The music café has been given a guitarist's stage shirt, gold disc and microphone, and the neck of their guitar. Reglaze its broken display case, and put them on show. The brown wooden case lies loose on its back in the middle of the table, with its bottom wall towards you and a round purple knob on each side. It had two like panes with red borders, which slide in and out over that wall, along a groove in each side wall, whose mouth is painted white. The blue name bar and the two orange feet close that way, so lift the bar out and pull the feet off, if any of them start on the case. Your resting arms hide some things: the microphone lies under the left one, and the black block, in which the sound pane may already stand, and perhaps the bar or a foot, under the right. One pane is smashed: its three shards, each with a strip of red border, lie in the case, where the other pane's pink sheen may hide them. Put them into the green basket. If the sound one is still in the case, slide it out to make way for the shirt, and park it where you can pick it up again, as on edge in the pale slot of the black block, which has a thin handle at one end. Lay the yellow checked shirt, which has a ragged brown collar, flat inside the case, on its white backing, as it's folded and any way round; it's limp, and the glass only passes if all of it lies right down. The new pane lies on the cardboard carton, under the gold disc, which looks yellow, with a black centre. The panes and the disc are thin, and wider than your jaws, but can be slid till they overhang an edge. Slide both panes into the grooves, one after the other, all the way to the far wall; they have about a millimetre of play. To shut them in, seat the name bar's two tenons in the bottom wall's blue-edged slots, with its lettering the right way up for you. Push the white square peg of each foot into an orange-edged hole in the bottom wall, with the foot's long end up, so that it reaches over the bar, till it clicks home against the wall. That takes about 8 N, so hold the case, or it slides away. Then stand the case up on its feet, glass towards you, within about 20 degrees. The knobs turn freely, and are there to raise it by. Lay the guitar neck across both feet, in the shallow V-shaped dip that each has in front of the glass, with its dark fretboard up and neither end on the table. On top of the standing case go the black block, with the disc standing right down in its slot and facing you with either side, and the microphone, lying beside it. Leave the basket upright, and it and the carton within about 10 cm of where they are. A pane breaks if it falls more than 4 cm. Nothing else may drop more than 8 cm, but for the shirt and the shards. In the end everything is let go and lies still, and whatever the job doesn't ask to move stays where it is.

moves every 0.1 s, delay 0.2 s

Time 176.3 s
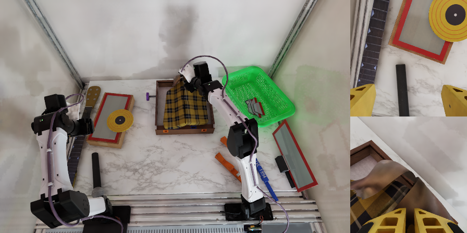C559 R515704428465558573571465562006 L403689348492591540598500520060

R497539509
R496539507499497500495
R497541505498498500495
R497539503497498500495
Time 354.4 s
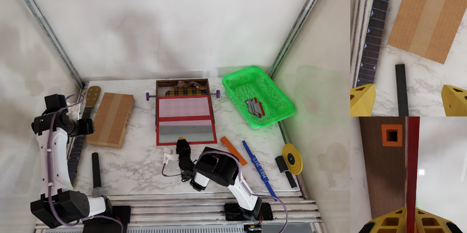C559 R505732358485507599497400506005 L403689348492591540598500520060

R499502509501499500500
R498504514
R498506518
R497507520
R496507521500499498500
R497506518501500498500
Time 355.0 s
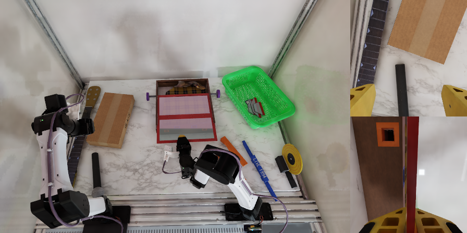C559 R506731362485506599498400506004 L403689348492591540598500520060

R498505514
R497505509
R497505505
R496504503501499499510
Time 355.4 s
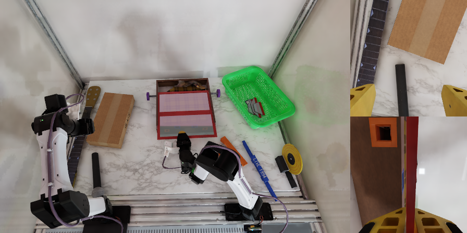C559 R506732367486506599498400506005 L403689348492591540598500520060

R496505503501499499510
R495502502502499500507
R489499499503497502500
R488498498503497502500
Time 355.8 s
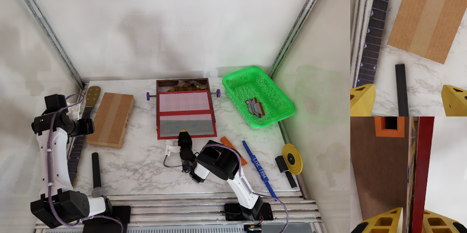C559 R508733368489508599495400508014 L403689348492591540598500520060

R491498498502497502500
R492498497502497501512
R493498497501497501512
R494496498501497502506
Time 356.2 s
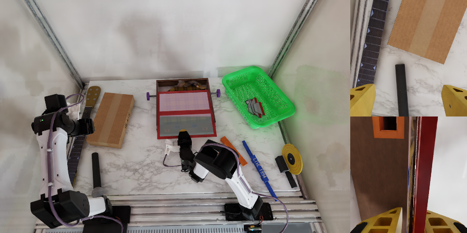C559 R508734369489507599496400507020 L403689348492591540598500520060

R495492499502498503500
R496493499502499503500
R497493500502499503500
R499492501502500503500
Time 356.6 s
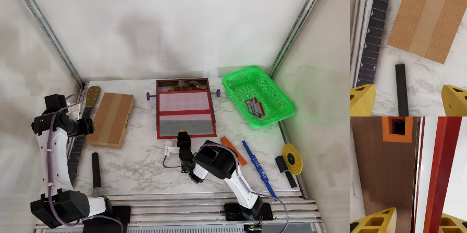C559 R507735368488507599495400507026 L403689348492591540598500520060

R502492502502501503500
R504493493502502503500
R505493484502503503500
R505498472500503501500
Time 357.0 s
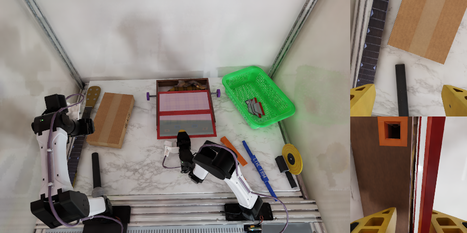C559 R506734368487506599496400506026 L403689348492591540598500520060

R509504464498503498500
R511509466493502496500
R512510471489501496500
R513507481481500498500
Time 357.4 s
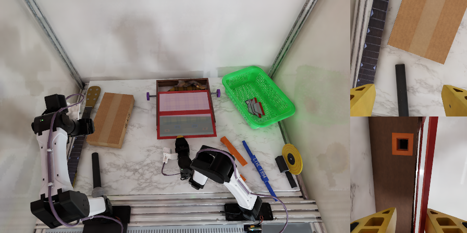C559 R504735358483507598495400506026 L403689348492591540598500520060

R514503490476499501500
R515501495472499502500
R516507495469497500500
R520518494465497496500
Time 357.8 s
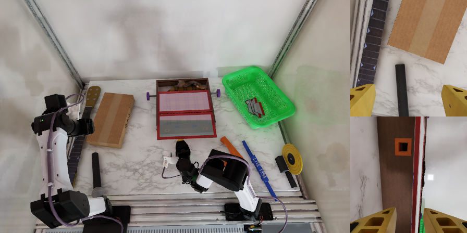C559 R503729354478520596500402520026 L403689348492591540598500520060

R519520493464496495500
R516515491464496497500
R516511489464496498500
R515509488465496499500
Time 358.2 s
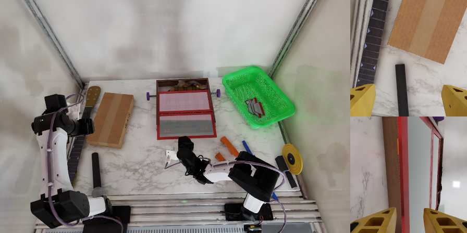C559 R506729354473545585500411546026 L403689348492591540598500520060

R515507487465496499500
R515506486466496500500
R515505485466496501500
R515504483467496502505
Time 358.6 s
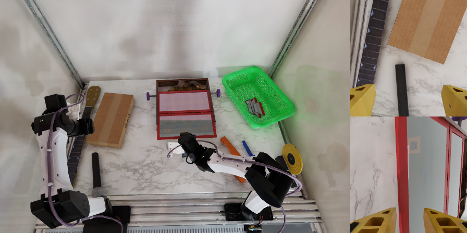C559 R507728356469563571499425566026 L403689348492591540598500520060

R514503482467496502505
R513503483467495502500
R513505484467495501500
R513510485471496500500
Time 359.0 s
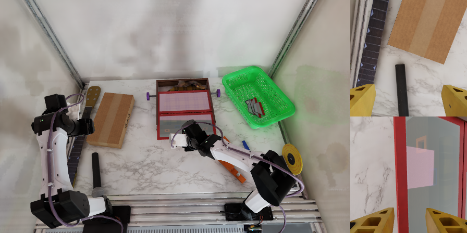C559 R508725356463577552499444583030 L403689348492591540598500520060

R513513483476497498500
R512512483480497497500
R511508488483497498500
R511505493485498498500
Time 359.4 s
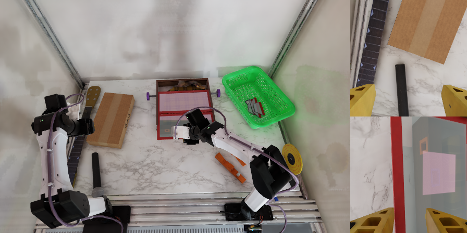C559 R509724358459584535499461592030 L403689348492591540598500520060

R511505492487499498500
R510507488489499497500
R510508486490499497500
R510508487491499497500
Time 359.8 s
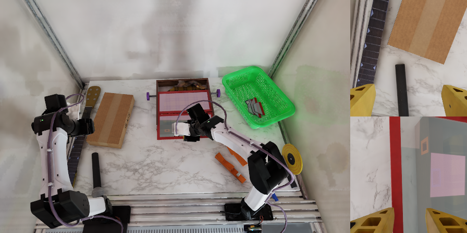C559 R509723359457586529499468595030 L403689348492591540598500520060

R510507488492499497500
R510507489493500497500
R509507491494500497500
R506505492495500497500
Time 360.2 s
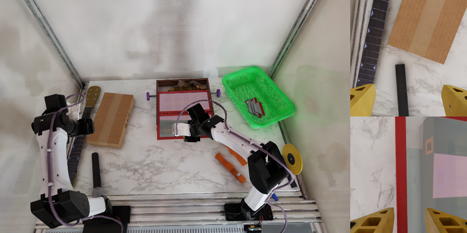C559 R510723358457587526498470595030 L403689348492591540598500520060

R504504494496500498500
R502502496
R501501498
hold
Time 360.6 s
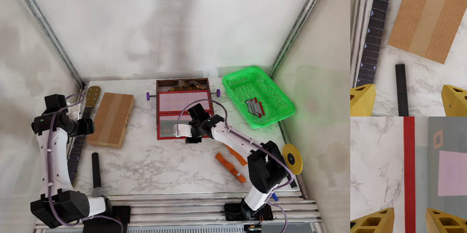C559 R512725356459589522497475597030 L403689348492591540598500520060

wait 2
R501506505502499501500
R502513510503498502500
R503518509503498502500
R502523507
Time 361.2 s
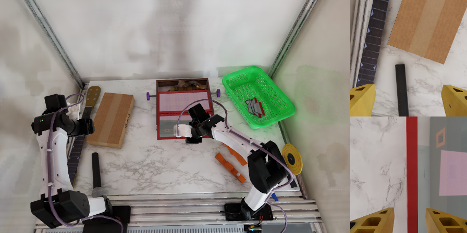C559 R512725356459589521497476597030 L403689348492591540598500520060

R501523500501498500500
R500520498500499500500
R500514499
R499511498
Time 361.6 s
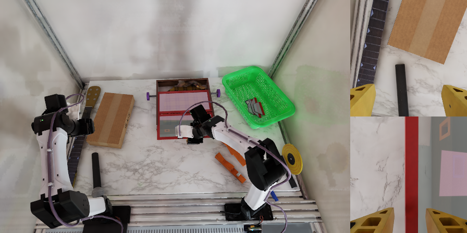C559 R514730357460589520496476597030 L403689348492591540598500520060

R499508505501499501500
R498507511
R498505519
R498504525
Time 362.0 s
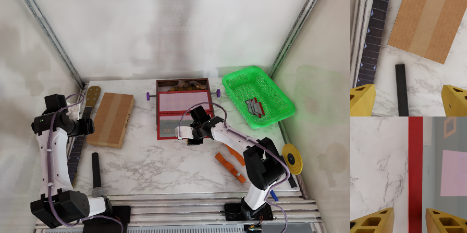C559 R514732357459589519495477597030 L403689348492591540598500520060

R499504526
R499504525
R499504526
R500504525
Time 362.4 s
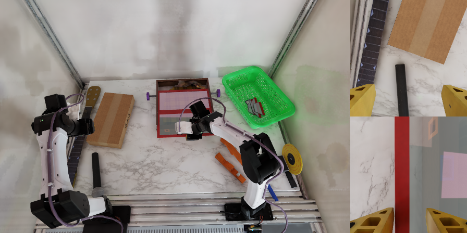C559 R513732364458589520496476597031 L403689348492591540598500520060

R500503525
R500503524502499499500
R500502525
R500502526502500499500
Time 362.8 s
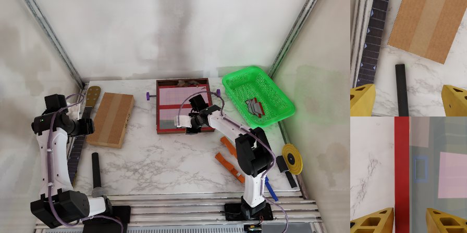C559 R512732373458588520496476597031 L403689348492591540598500520060

R500500526504501500500
R500499525505501500500
R500498520506501500500
R500496519507501500500
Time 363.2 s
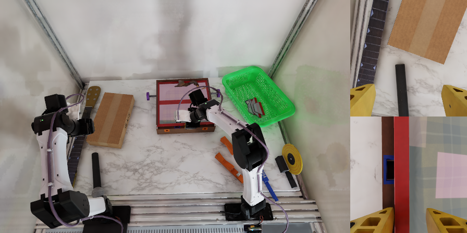C559 R512732380458588522496474597031 L403689348492591540598500520060

R500496516507501500500
R500496516507501500500
R501498511504501500500
R503499507502501499500
R504493500499500498500
R505488493496500497500
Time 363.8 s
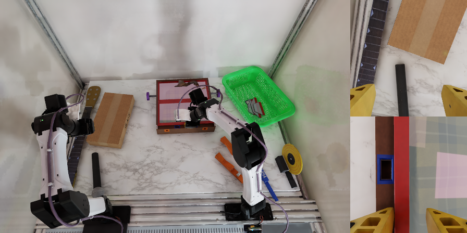C559 R512732381458588521496475597031 L403689348492591540598500520060

R504471493498500498500
R503458495500501499500
R503467493
R504477491
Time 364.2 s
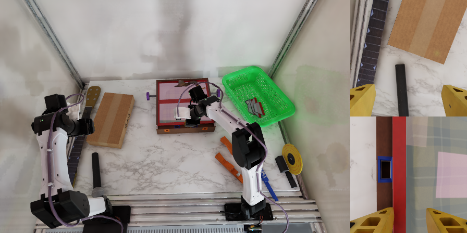C559 R511726381458588521495475597031 L403689348492591540598500520060

R505488488
R505488490
R503487492
R503487493
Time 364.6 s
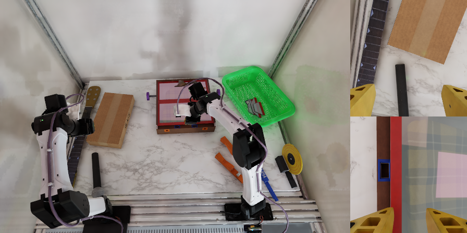C559 R512724381459589520495476597031 L403689348492591540598500520060

R503487494
R502489496
R502495497
R501502498
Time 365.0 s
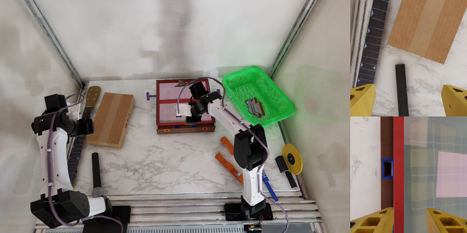C559 R512721380459589520495476597031 L403689348492591540598500520060

R501506499
R501506499
R501506499
R500506499
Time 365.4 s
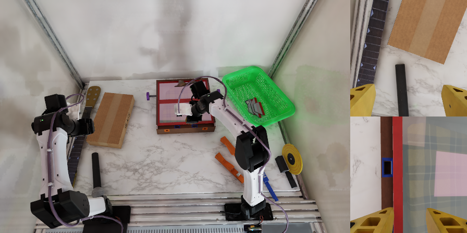C559 R513719380459589522496474597031 L403689348492591540598500520060

R500506499
R500505499
R500505500
R500505500
R500504500
R499504500
R499503501
R499503501
R500502501
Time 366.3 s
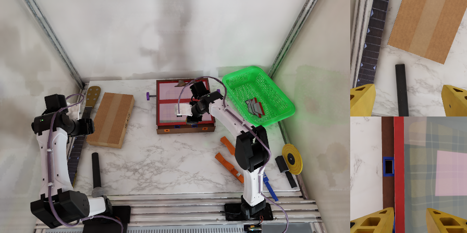C559 R513719379459589521496475597031 L403689348492591540598500520060

R499503501
R499503501
R508502495499505501500 L513507502501501494500
R517501490498510502500 L527513504502501489500
R524497486498515503500 L539520506504501484500
R517480495504512504500 L534512506505501487500
R516468500508514506506 L535507508508500486500
R516469498508515506506 L538505510509499484500
